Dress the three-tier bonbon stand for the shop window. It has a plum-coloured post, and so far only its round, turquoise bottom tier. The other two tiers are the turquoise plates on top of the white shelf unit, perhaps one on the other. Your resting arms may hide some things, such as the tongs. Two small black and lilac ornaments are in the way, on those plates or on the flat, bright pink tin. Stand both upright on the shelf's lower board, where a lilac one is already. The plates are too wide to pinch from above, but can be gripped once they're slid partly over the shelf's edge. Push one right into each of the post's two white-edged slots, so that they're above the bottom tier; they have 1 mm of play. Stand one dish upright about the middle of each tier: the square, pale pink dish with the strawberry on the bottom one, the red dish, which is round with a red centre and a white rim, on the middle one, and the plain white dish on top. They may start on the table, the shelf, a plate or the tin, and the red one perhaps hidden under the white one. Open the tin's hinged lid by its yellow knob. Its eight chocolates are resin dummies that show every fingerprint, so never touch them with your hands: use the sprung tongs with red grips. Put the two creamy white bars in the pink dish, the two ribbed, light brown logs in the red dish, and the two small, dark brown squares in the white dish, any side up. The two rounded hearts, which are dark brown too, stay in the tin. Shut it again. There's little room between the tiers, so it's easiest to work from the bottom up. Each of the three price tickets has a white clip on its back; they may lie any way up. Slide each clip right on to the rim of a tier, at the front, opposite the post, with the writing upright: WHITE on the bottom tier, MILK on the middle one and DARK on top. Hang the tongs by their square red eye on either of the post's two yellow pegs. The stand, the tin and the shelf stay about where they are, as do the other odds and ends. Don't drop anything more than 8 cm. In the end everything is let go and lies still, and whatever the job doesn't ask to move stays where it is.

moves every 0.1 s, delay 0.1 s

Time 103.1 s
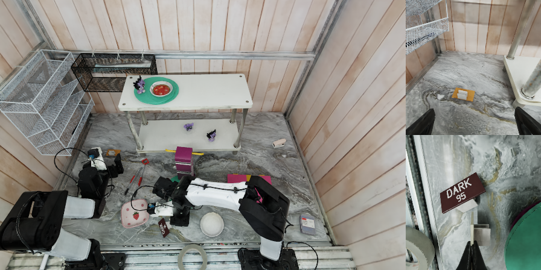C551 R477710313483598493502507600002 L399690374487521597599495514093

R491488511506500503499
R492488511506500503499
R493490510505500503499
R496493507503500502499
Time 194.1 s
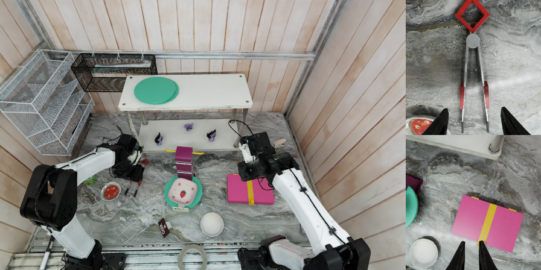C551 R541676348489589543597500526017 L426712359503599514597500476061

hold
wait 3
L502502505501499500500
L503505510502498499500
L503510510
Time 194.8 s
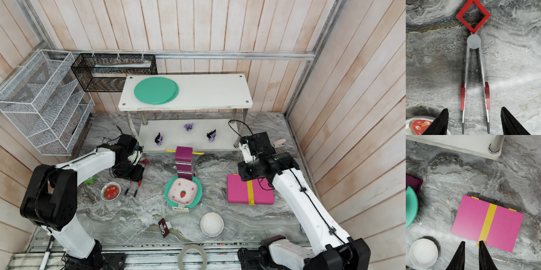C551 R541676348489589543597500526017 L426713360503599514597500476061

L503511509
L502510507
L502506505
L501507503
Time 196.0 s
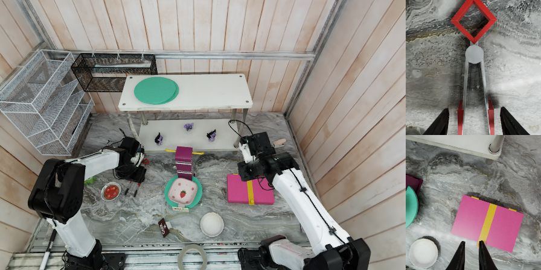C551 R541676348489589543597500526017 L426719362503599515597500476057

L501501500499499500490
L501501500499499500490
L501500500500499500490
L500499501500499500490
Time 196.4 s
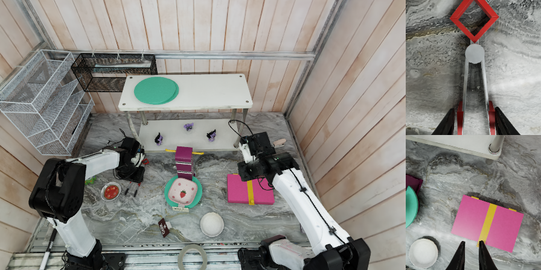C551 R541676348489589543597500526017 L426720362503599514597500477042

L500498501500499500490
L500498501500499500490
L501498501500500499490
L501499501500500499490
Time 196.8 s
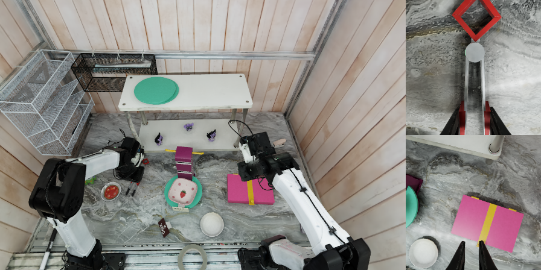C551 R541676348489589543597500526017 L426720362503599514598501478030

L501499501500500499490
L501498501500501500490
L501499501500501500490
L501499501501501499490
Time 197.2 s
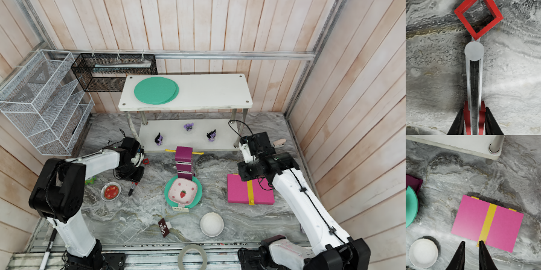C551 R541676348489589543597500526017 L426720362503599514598501478022

L501500501501500499495
L501500500500500500495
L501500500500500500495
L500500501501500500505
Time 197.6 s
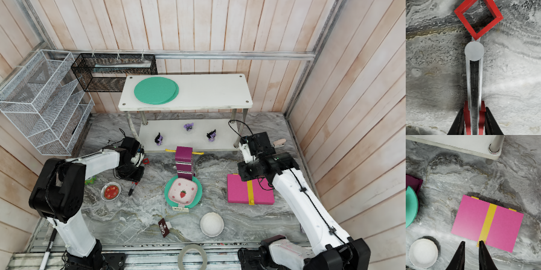C551 R541676348489589543597500526017 L426720362503599514598501478022

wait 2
L500492498499501500500
L499485495498501500500
L499477494498502500500
L500471495499504500500
L503469490499511500500
L505471485498518500500
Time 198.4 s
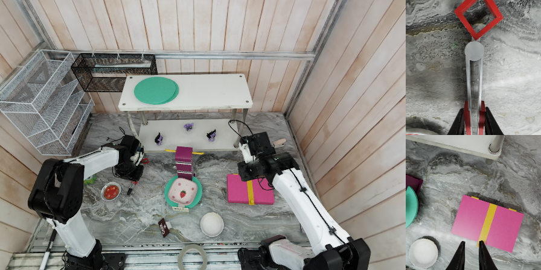C551 R541676348489589543597500526017 L426715361502599512597501476022

L507475479498523500500
L507479477498525500500
L508482476499526500500
L507485475500525499500
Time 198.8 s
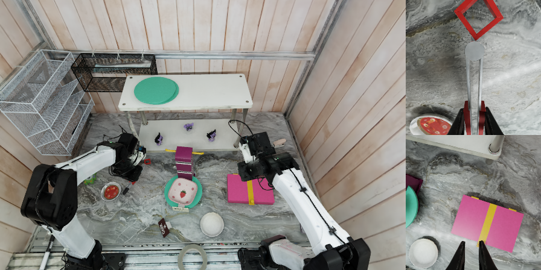C551 R541676348489589543597500526017 L427709357504599510590501456022

L505490472499525499500
L503493471499525499500
L503495471499525499500
L503496471499525499500
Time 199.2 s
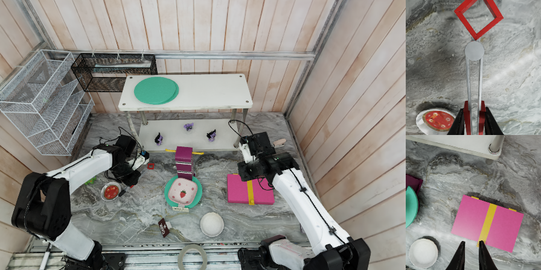C551 R541676348489589543597500526017 L428707350506599509578501438022

L503497471500525499500
L502498471500525499500
L502499470499525498500
L502499471499524498500
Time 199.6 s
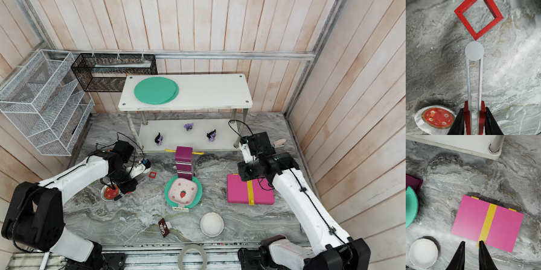C551 R541676348489589543597500526017 L427707343508599507563501422022

L503500471499524498500
L503500471499525498500
L503501472500525498500
L502501472499525498500
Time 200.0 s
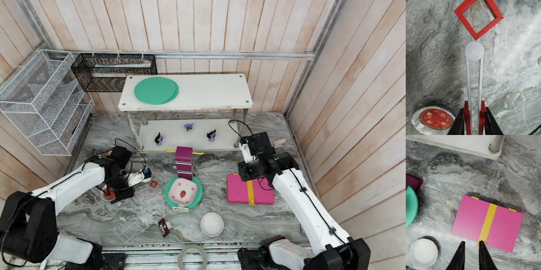C551 R541676348489589543597500526017 L427707337510599506545501411022

L502503472499524498500
L503503473499524498500
L504505474499524498500
L504506476499523498500
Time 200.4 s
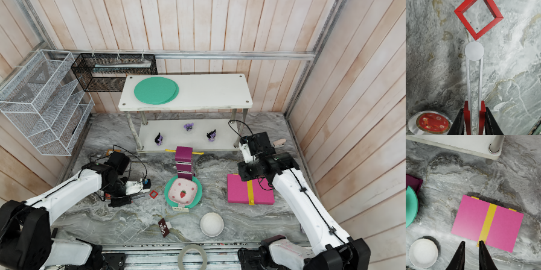C551 R541676348489589543597500526017 L427709331511599504525501403022

L503504480499518498500
L503504483499514498500
L503504486499511498500
L504505485499510498500
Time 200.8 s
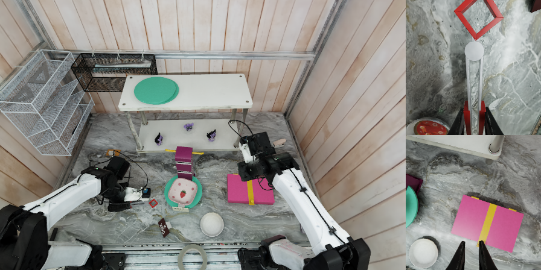C551 R541676348489589543597500526017 L427710327511599502511500401022

L504504487499509498500
L503504487499508498500
L503504488499507498500
L503503489499505497500
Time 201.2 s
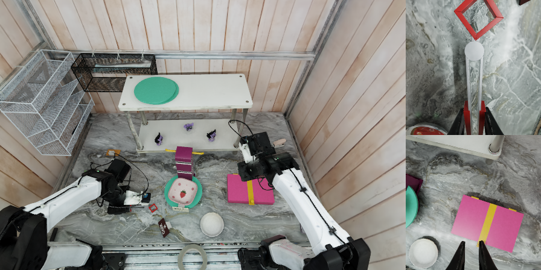C551 R541676348489589543597500526017 L427712325511599500505500400022

L503501491499504497500
L504499493499503497500
L503499493499503497500
L503499493499502498500
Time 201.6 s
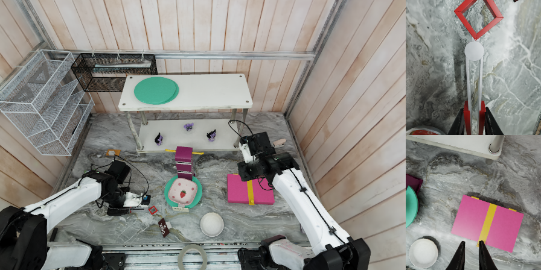C551 R541676348489589543597500526017 L427713324511599500503500400022

L503499493499502498500
L503500494
L502500494
L501501495
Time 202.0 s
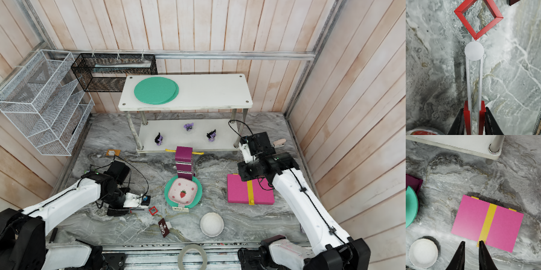C551 R541676348489589543597500526017 L428712323513599500501500400022

L500500497
L499500498
hold
hold
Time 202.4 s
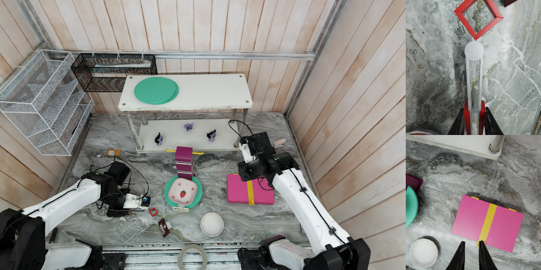C551 R541676348489589543597500526017 L428712323513599499501499400022

hold
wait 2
L501506502501500498500
L502510504502500497500
L503511505502500496500
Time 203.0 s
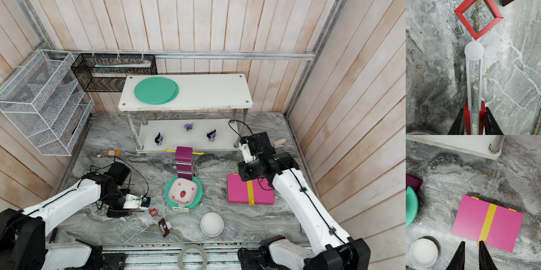C551 R541676348489589543597500526017 L428714322513599498500498400022

L503510507502500497500
L502509508502499497500
L501511506
L500509504
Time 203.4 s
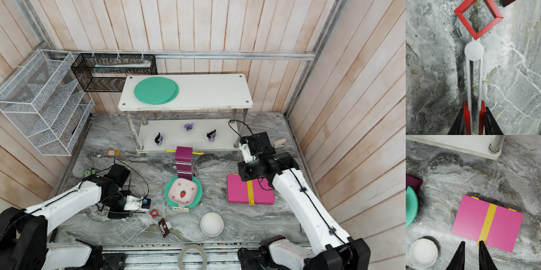C551 R541676348489589543597500526017 L428716322516599499500499400022

L500509503
L499509502500499499500
L499509502
L499507503
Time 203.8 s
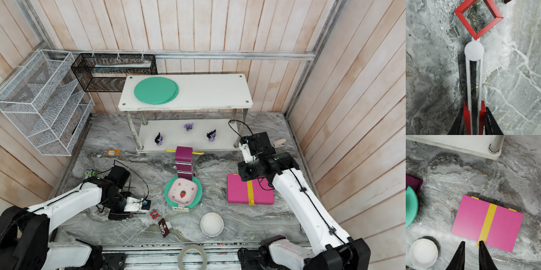C551 R541676348489589543597500526017 L428718321516599499500499400022

L500505504
L500504504500499500534
L500504503499499500534
L500504503499499500520
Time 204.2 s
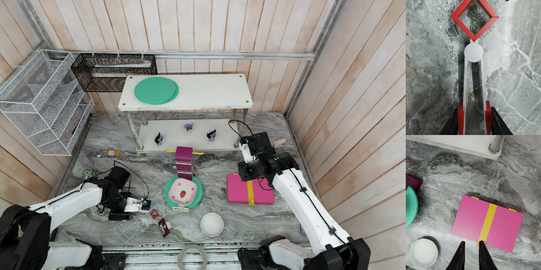C551 R541676348489589543597500526017 L428719322516599499500499400054

L500502503
L500500503
L500499502
hold
